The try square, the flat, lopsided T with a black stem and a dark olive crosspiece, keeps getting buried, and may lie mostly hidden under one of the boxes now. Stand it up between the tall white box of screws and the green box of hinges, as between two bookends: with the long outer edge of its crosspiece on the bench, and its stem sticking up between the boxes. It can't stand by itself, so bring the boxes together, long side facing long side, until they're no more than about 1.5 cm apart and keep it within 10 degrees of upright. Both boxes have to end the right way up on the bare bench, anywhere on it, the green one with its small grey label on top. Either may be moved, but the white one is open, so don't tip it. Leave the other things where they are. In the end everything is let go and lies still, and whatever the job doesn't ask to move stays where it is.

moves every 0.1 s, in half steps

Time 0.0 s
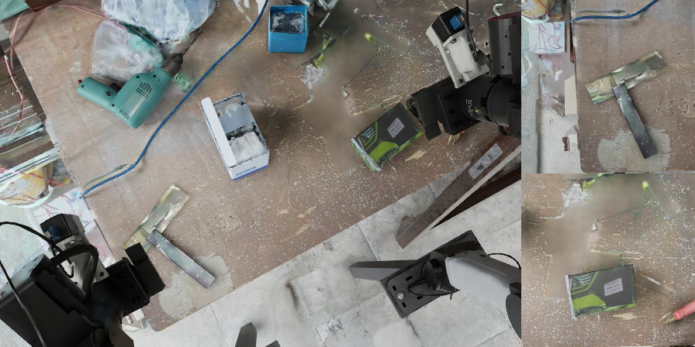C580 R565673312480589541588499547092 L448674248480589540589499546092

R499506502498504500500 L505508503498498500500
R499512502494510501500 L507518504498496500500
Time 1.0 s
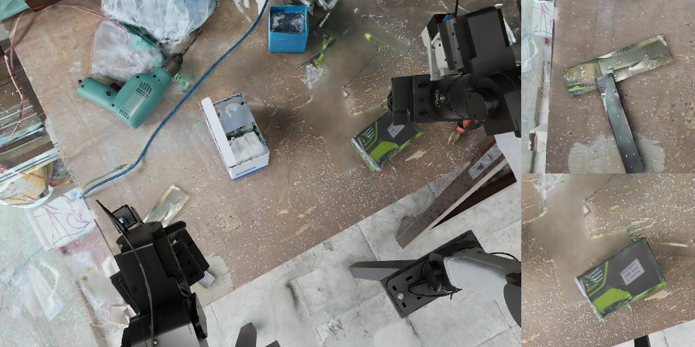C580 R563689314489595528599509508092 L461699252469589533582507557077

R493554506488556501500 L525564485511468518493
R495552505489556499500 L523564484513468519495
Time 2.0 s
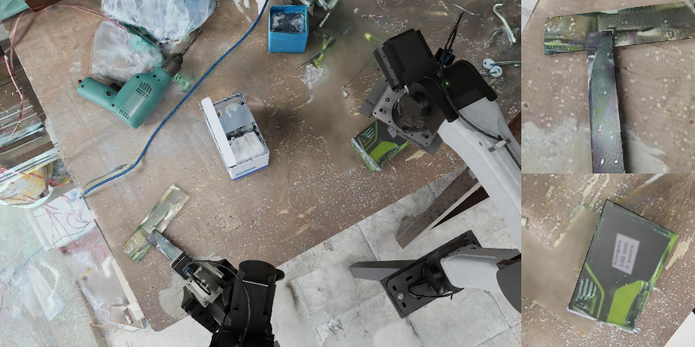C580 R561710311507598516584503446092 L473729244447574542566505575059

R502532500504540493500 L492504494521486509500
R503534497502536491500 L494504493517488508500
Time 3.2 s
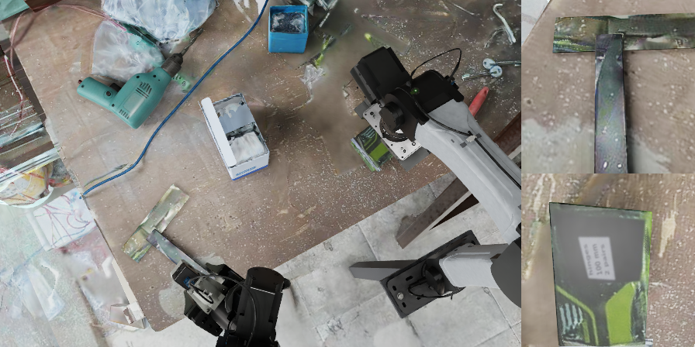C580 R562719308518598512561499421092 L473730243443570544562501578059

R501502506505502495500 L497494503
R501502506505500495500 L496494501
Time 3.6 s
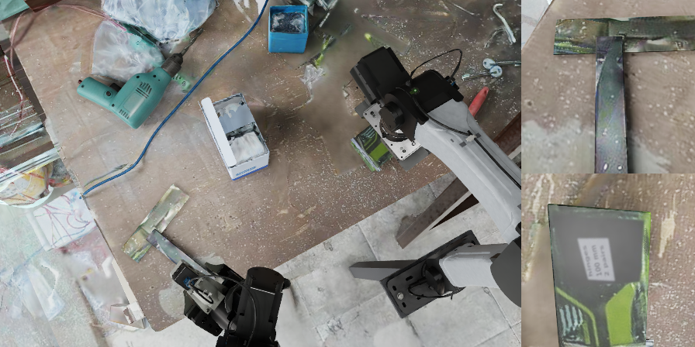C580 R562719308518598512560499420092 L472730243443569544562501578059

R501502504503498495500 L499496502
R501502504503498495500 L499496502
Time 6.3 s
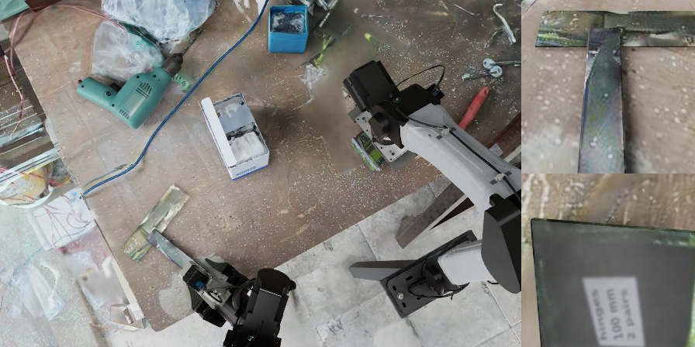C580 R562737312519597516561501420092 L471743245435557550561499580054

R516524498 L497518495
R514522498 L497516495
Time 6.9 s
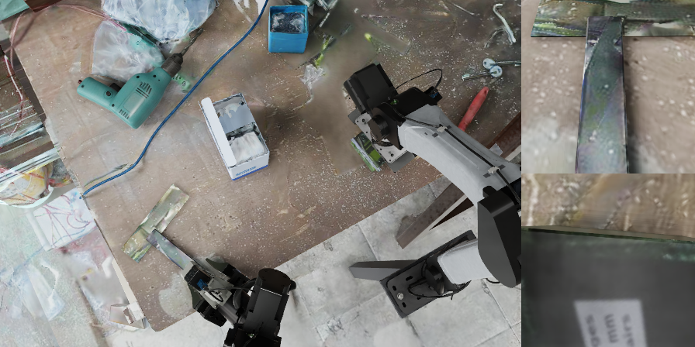C580 R563741313519597516561501421092 L471746245434556550561500580054

R512512497 L497510495
R512506497 L499508494
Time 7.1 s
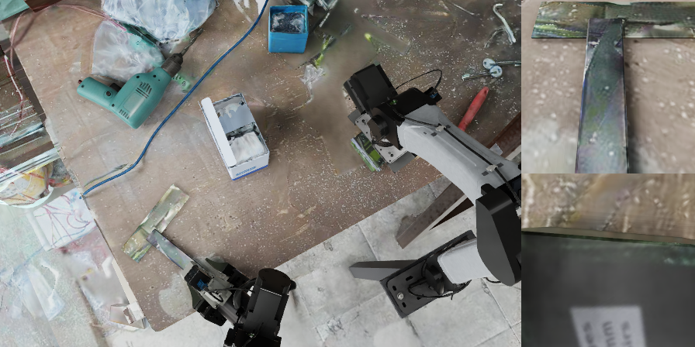C580 R563741312520597515561500421092 L471746246434555550560500580054

R510504498 L499508494
R512504497 L499508494
R510504498 L499508494
R510504498 L499508494
R510504498 L499508494
R510504498 L499508494
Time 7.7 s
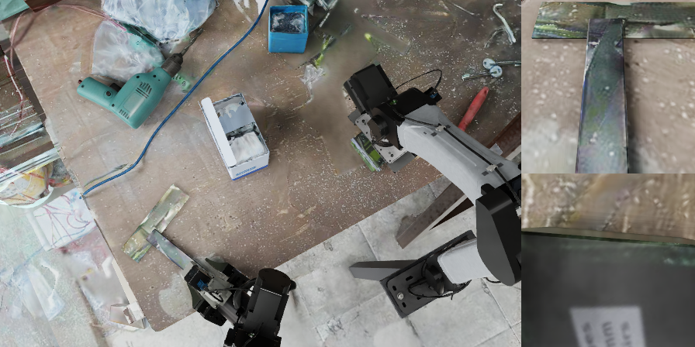C580 R563741312520597515561500421092 L471746245434555550560500580054

R510504498 L499508494
R508502498 L501508496
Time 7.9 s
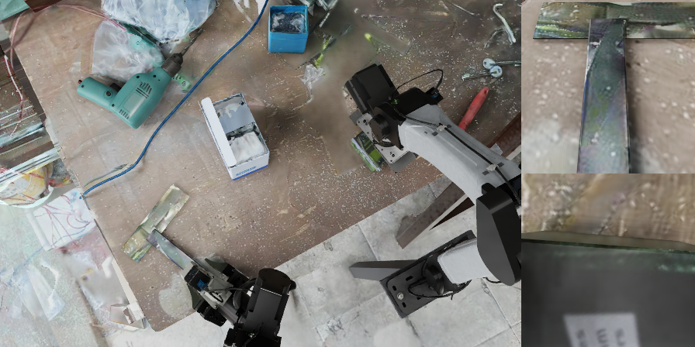C580 R564742312520597515561500421092 L471746245433555550560500580054

R506502499 L501508496
L501508496
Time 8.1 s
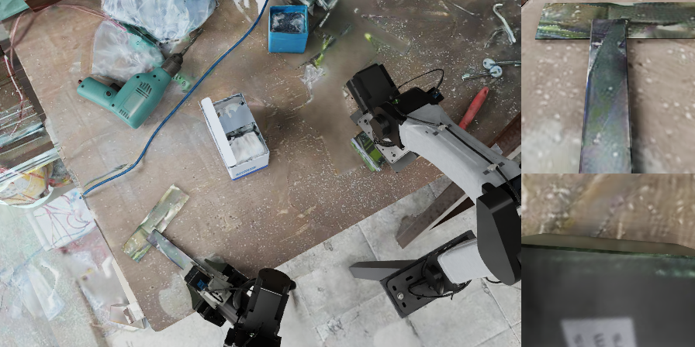C580 R564742312520597515561499421092 L471746245433555550560501580054

L501508498
L501508498
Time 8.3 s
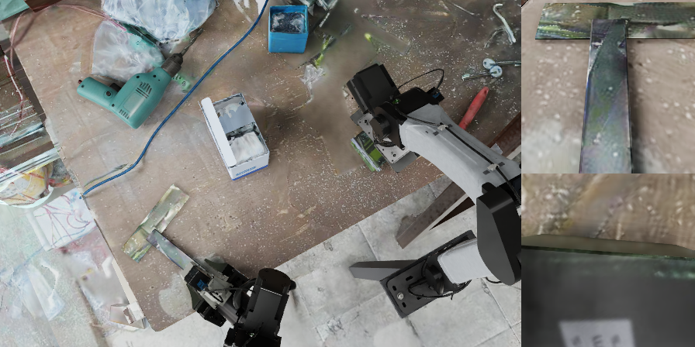C580 R565742312520597514561499421092 L471746245433555550560501580054

L503508497
R500500498498500500460 L503508497497502497460
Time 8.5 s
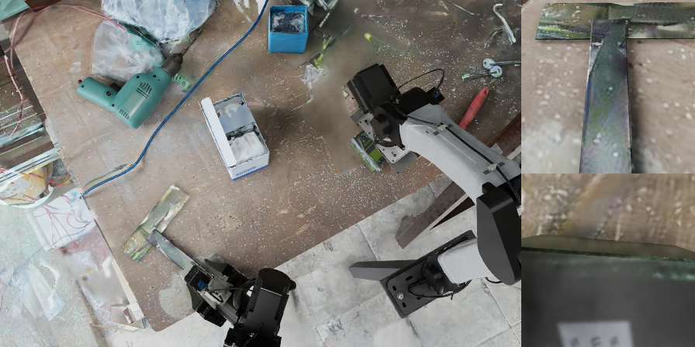C580 R565742312520597514561499421083 L470746245433555550560501580044

R500500498498500500460 L503508497497502497460
R498500500500500500460 L504508499497502495467
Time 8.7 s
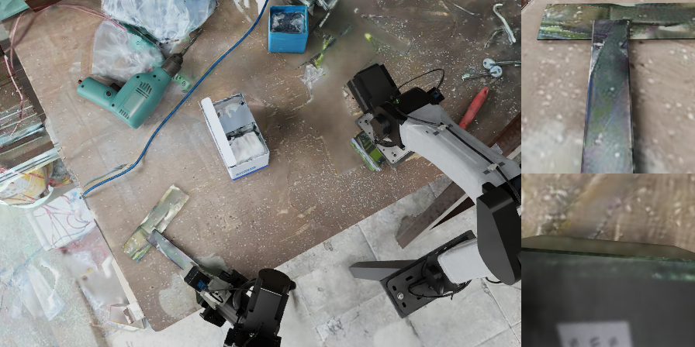C580 R565742312520597514561499421069 L470746245433555550560501580027

R498500500500500500460 L504508499497502495474
R498500499500500500460 L504508499497502495474
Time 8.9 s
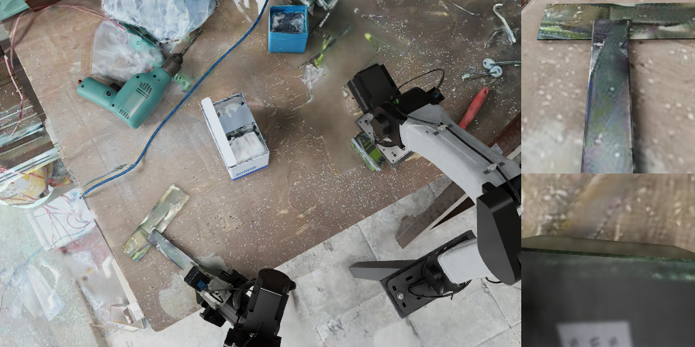C580 R565742312520597514561499421069 L470746245433555550560501580027

R498500499500500500460 L506508499497502495474
R499480511506502500490 L503494503499502496490
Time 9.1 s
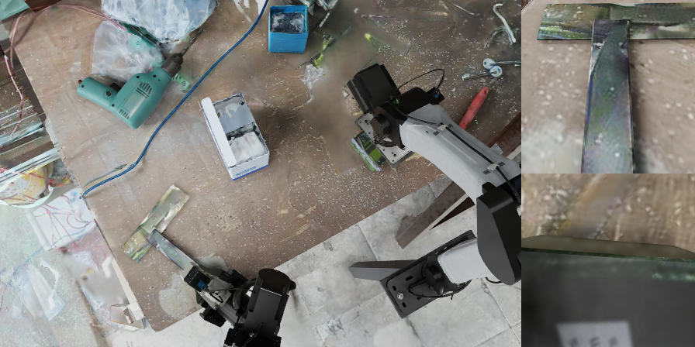C580 R565742312520597514561499421069 L470746245433555550560501580027

R498458523512502499490 L500482506501500498490
R495442522513500501490 L501468510500500492490
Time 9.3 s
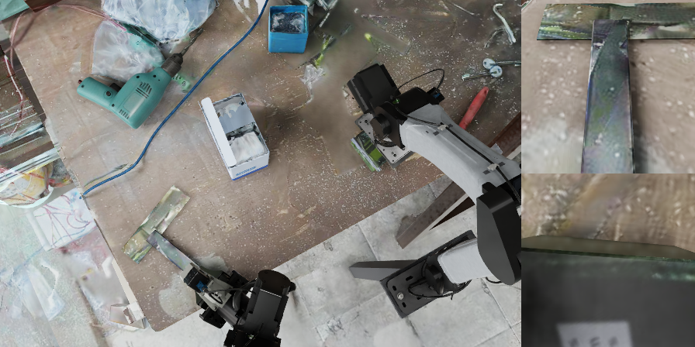C580 R565742312521597513561498421069 L470745244433556549560501580027

R492424525515498500490 L501456512495498487490
R475418533517488504490 L507446519493500481490
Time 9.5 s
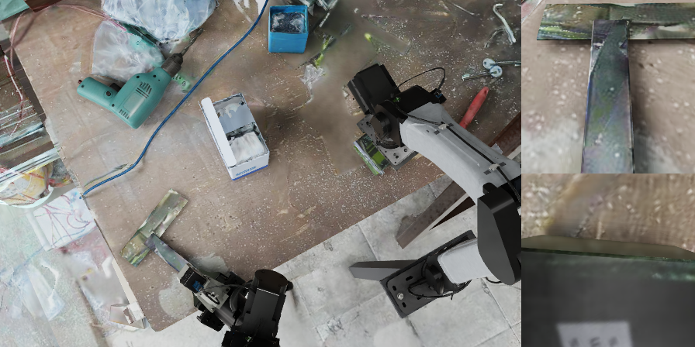C580 R566740310522597511561495421069 L470743243434560546559503581027

R459414543520478507490 L514440523494500477490
R443420545518464508490 L525436525491502471490
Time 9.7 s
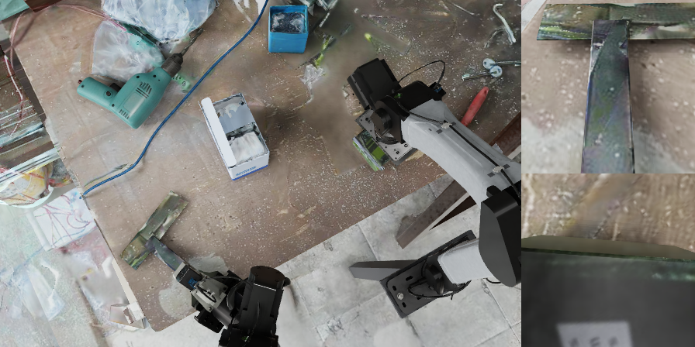C580 R564737312521597513565496424069 L470739242437566541559506581027

R432428540517454508490 L532432527490500468490
R425434536515450509490 L541432531492498461490
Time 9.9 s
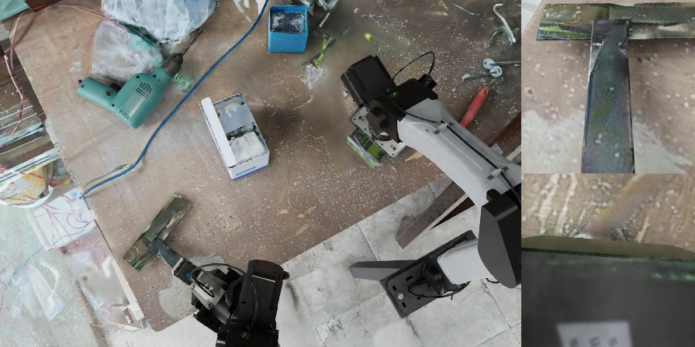C580 R560735314519597516573498431069 L472735242442574536560508580027

R424440532512448507490 L547434531492496459490
R423446530510448508490 L552434532493492458490
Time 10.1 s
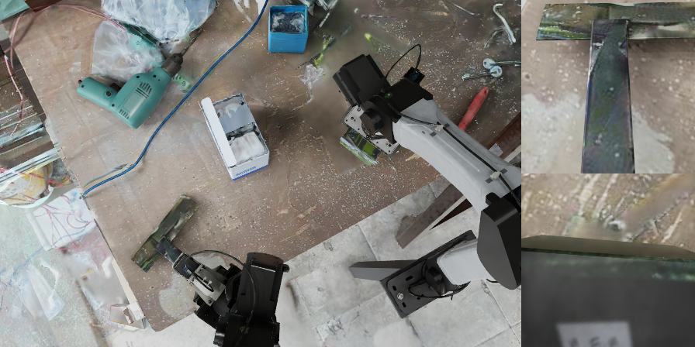C580 R556733315515597519581499441069 L476731242450581530560508580027

R423452530508448508490 L554436534494490460490
R424458528508448506490 L556436535494486460490
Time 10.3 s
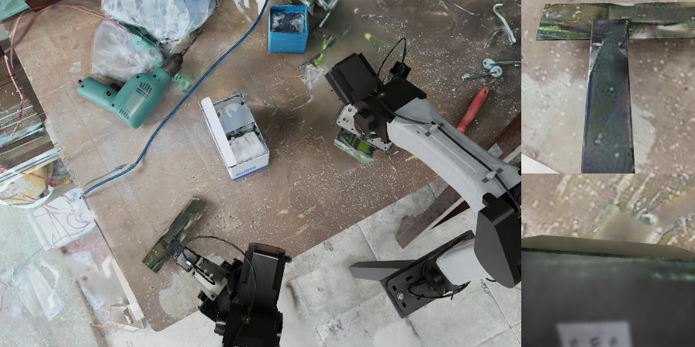C580 R552732316513597520587498451069 L480727243457587523559507580027

R422460526508448506490 L556436535494482460490
R421458529510448508490 L559436537494480460490
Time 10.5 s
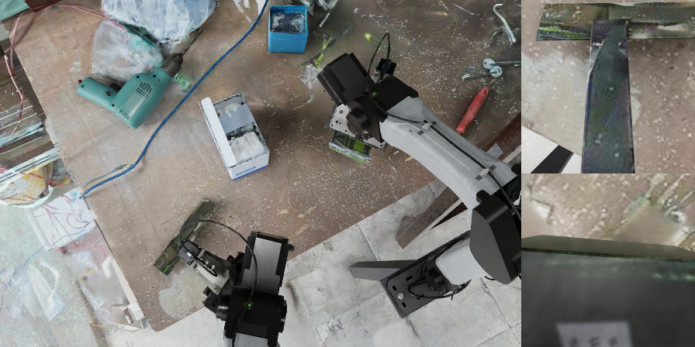C580 R549732316511597520591497460069 L483724244463591518557507582027

R419458531513450509490 L561438538496478460490
R417456531513450511490 L562440540496476462490
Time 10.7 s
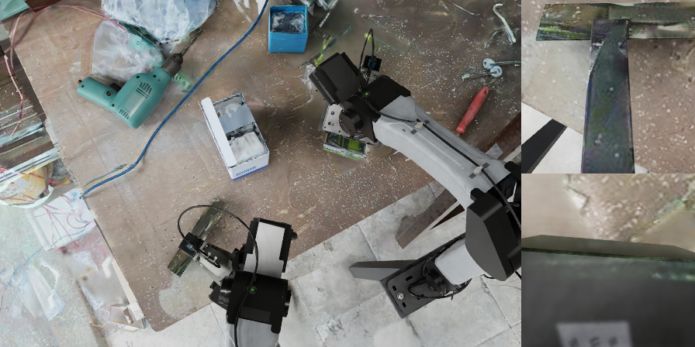C580 R544732317508598521596498474069 L489719246474596510553506584027

R417456530513450511490 L560442542496476462490
R414456528513448511490 L560446542496474462490
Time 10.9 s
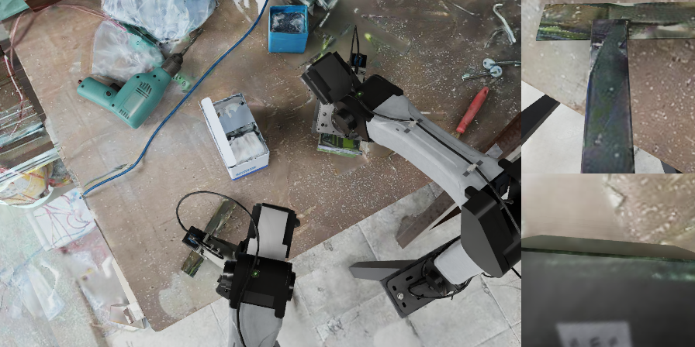C580 R540732318505598522599498485069 L494716248482598504550505587027

R412458529513448511490 L560448542496474462490
R412460529513448511490 L558450543496470462490
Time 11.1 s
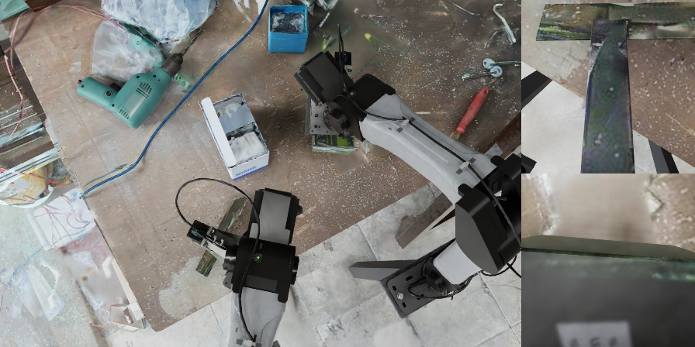C580 R535733319502597522600498497069 L498713250491600500545504589027

R412462529515448511490 L559452545496470462490
R412462527515448511490 L557454547498468461490
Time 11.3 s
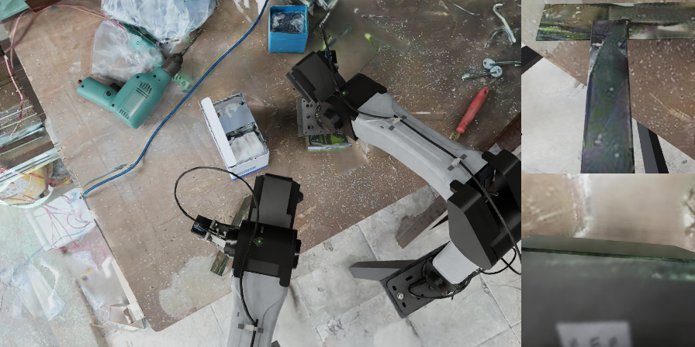C580 R531734320499597523600498509069 L502710252500600496539504592027

R411462525515448511490 L557456547498466461490
R418468525514454513490 L556458550498466459490
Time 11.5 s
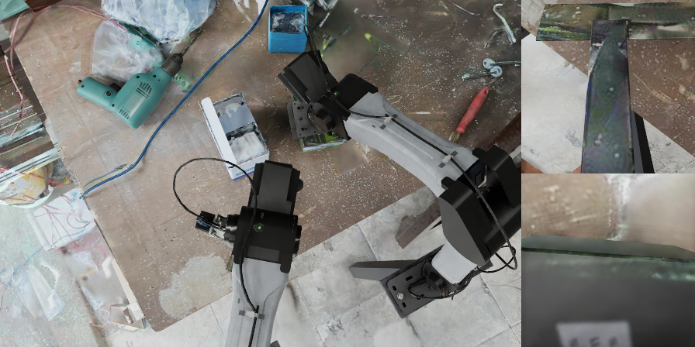C580 R527735321497597523598498521069 L506708255509599494533502594027

R423476524514460513490 L556458550498464459490
R437486520512470514490 L555462552498464459490
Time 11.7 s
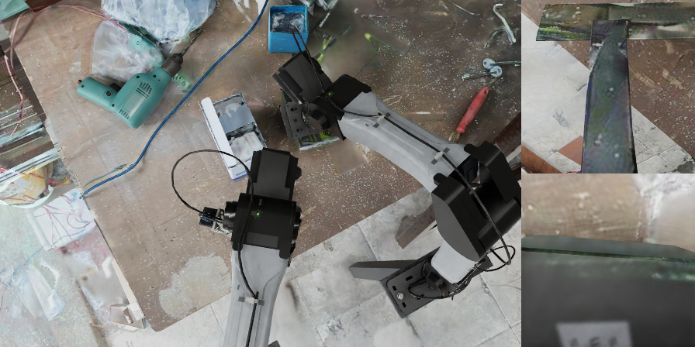C580 R524737322494597524596499529069 L510707259518598494525502597027

R447494518511480512490 L553464553498464461490
R458490513509488512490 L549466554498464461490
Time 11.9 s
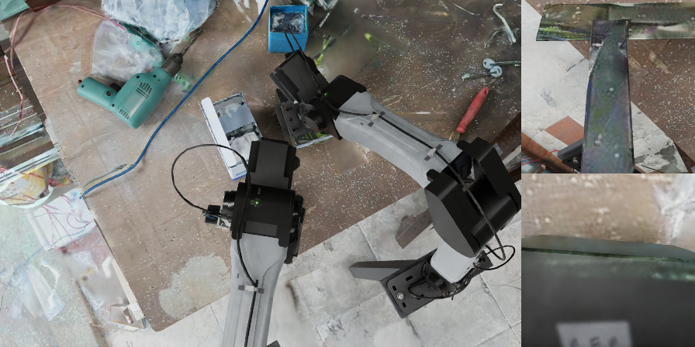C580 R522738323492596525594499533069 L513706261524597493520502598027

R468490504506492509490 L544468553499464465490
R473486499504494507490 L534470543501472473490
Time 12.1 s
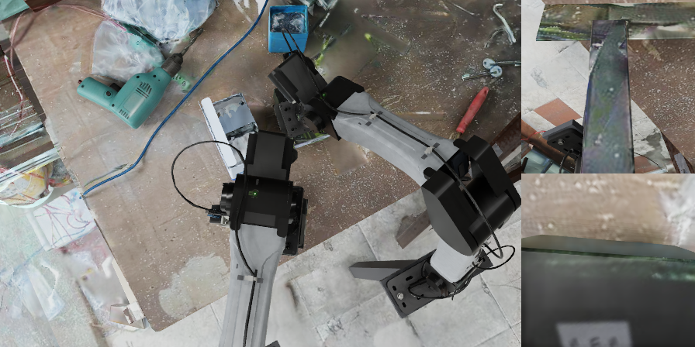C580 R521739324491596526594499534069 L516705264533594493510504599027

R478492495501494506490 L523472535503480481490
R480496493500494506490 L515474527504486484490
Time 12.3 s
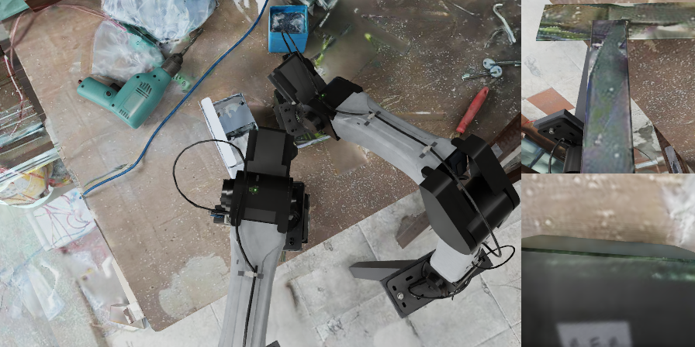C580 R522741323492597525594499534069 L518705265536593493507504600027

R481498490499494504490 L511476526505488488490
R481496490499496504490 L508478525508490490490
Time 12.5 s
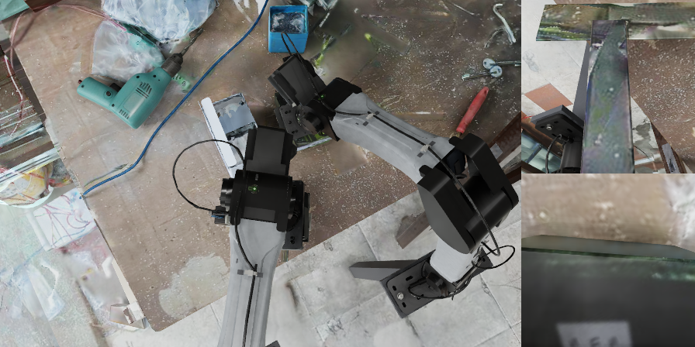C580 R522742323493597524594499535069 L518705266537593494505505600027

R481496490499496504490 L508478525508492490490
R482500488497496503490 L508478525506492490490
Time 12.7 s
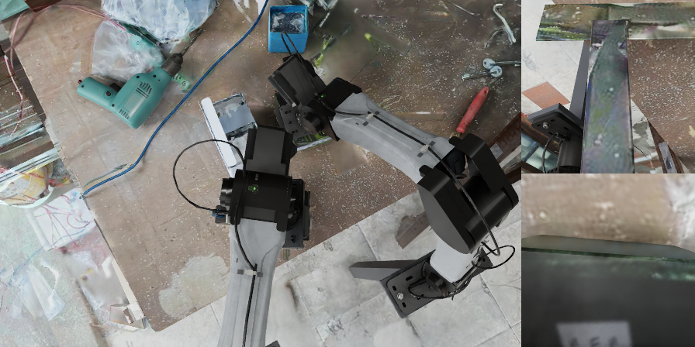C580 R522742323493597524594499535069 L518705266538592494504504600027

R486506485495496503490 L508478523506492490490
R485510483494496501490 L506478523506492490490
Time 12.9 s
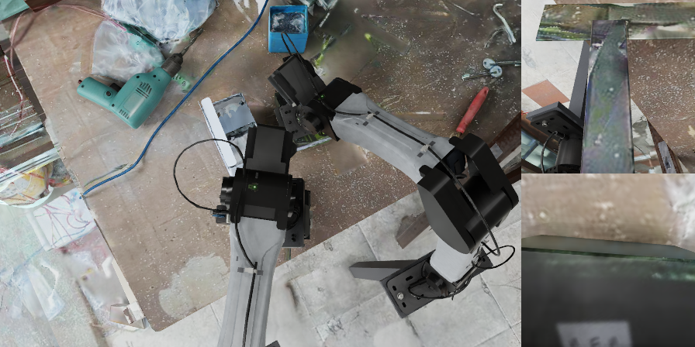C580 R522742323493597524594499535069 L519705266539592494503505600027

R487510483494496501490 L505478521508494492490
R485508483494496501490 L505478521508494492490
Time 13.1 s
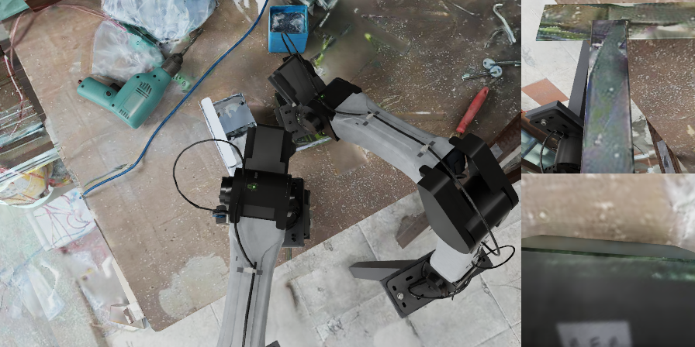C580 R522742323493597524594499535069 L519705267539592494503505600027

R487510483494496501524 L505478521509496494490
R485510483494496501524 L505478519507496494490
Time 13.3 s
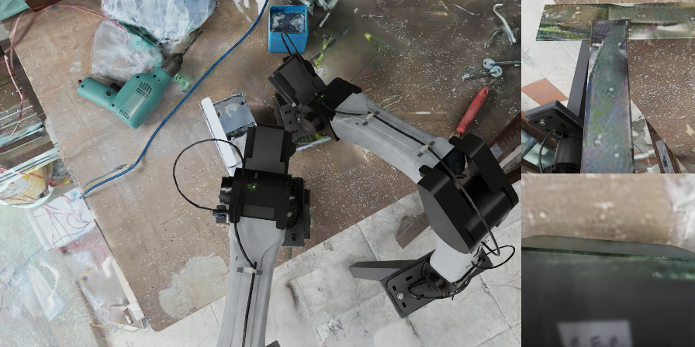C580 R522742322493597524594499535081 L519705267539592494503505600027

R485508483494496501520 L505478519507496494490
R488506485495496503500 L505478519507496494490
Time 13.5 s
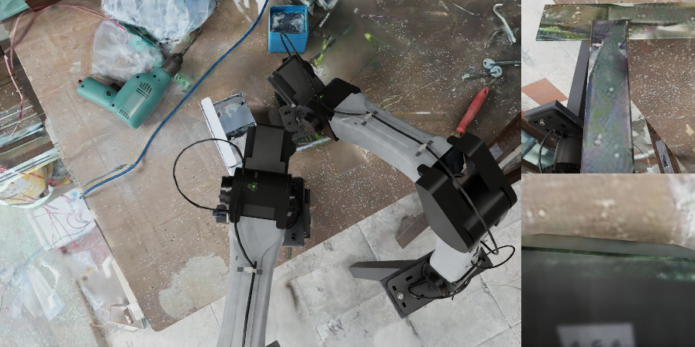C580 R522742322493597524594498535091 L519705267539592494503505600027

R488504485497496503500 L504478517507496494490
R486504485497496503500 L504478517507496494490
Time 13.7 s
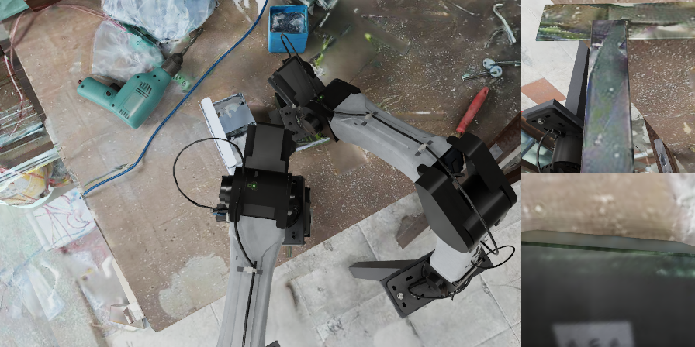C580 R522743322493597523594498535091 L519704268540592495503504600027

R484500487497496503500 L503482514505496495490
R483498490497496505500 L503484512505496495490
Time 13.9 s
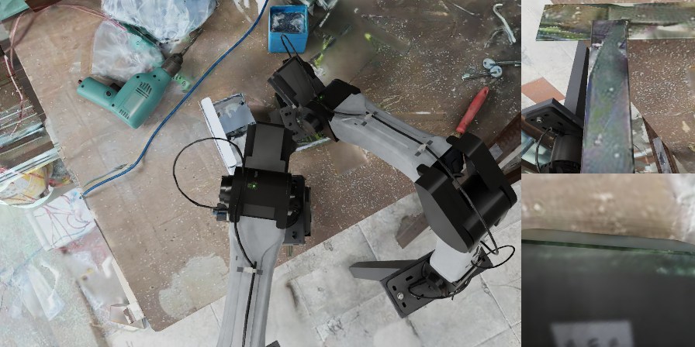C580 R522743322494597523594498535091 L519704268540592496502504600027

R483498490497496505500 L503484512505496495490
R483498490497496505500 L503486512505496495490
R482498488497496505500 L503486512505496495490
R482498488497496505500 L502486510505498495490
R485498489 L502486510505498495490
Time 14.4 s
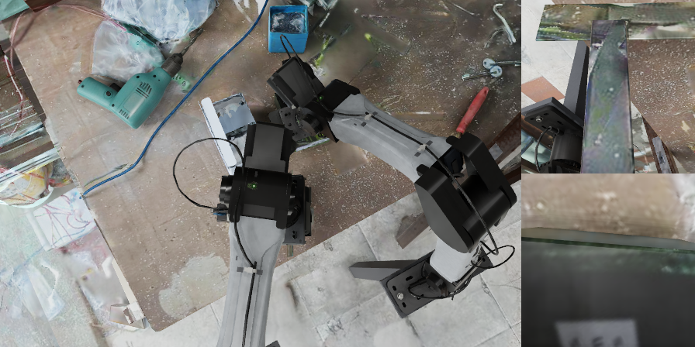C580 R522743322493597523594498535091 L519704268540592496502504600027

R487498491 L501486510505498495490
R488498493 L501486512505498495490
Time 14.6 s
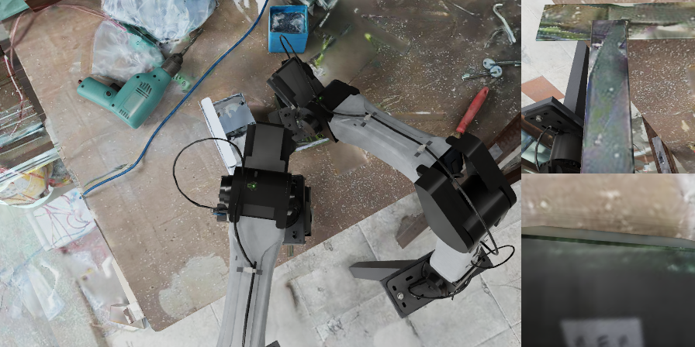C580 R522743321493597522594499535091 L519704268540591496502504600027

R488498493 L502486510505498495490
R490498494 L502486510505498497490
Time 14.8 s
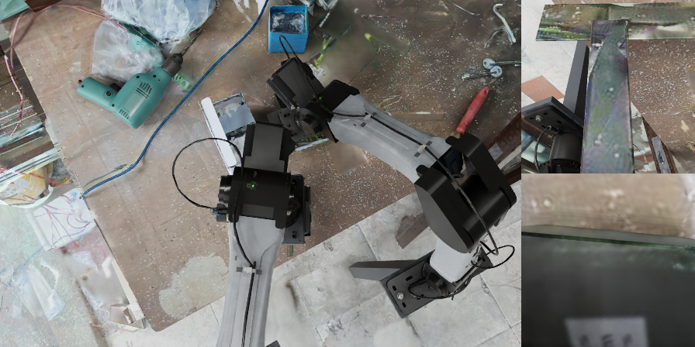C580 R522743321492597522593499536091 L519704268540591496502504600027

R491498496 L502486510505498497490
R491498496 L502486510505498497490
R491498496 L502486510505498497490
R493498496 L502486510505498497490
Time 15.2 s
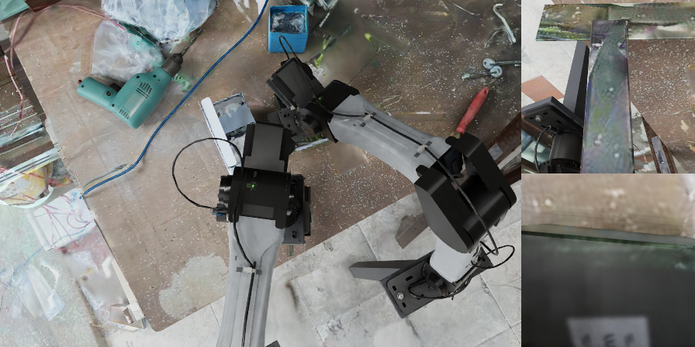C580 R521743321492597522593499536091 L519704268540591496502504600027

R493498496 L502486510505498497490
R493498498 L502490508
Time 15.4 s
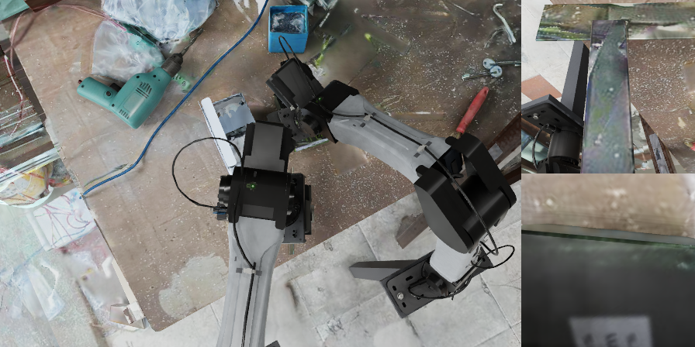C580 R521743321492597522593499536091 L519703268541591497501503600027

R493498498 L501494506
R493498498 L500496502
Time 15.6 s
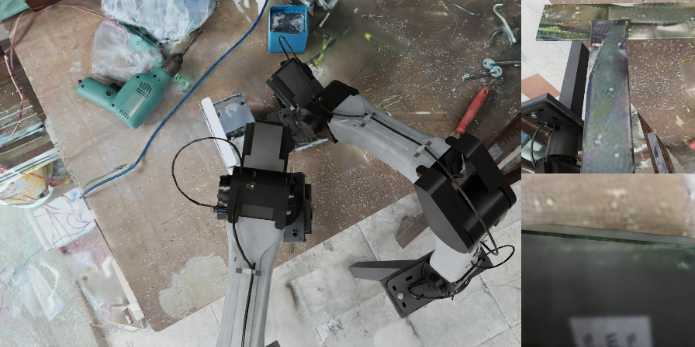C580 R521743321492597522593499536091 L519703269541591498501502600027

R493498498
R493498498
R496498499
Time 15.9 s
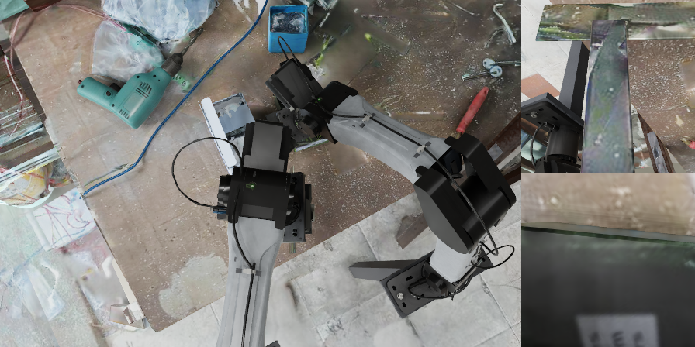C580 R521743321492597522593500536091 L520703269541591498501502600027

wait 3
R500492502
R503486503
R507462504500498500500
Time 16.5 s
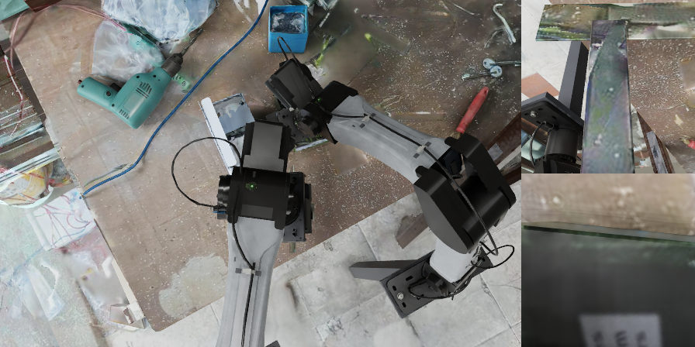C580 R521743320492597521593499536091 L520702269542591498501502600027

R512438507
R511420518506486507500
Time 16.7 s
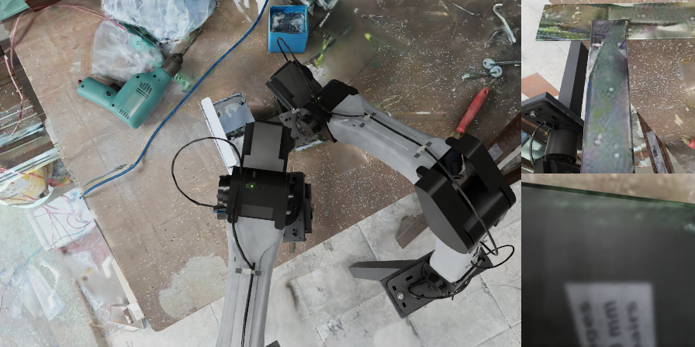C580 R523742318495598517592498538091 L520702269542591498501502600027

R508408531512476514500
R519418532512464515500 L499498511500496498490
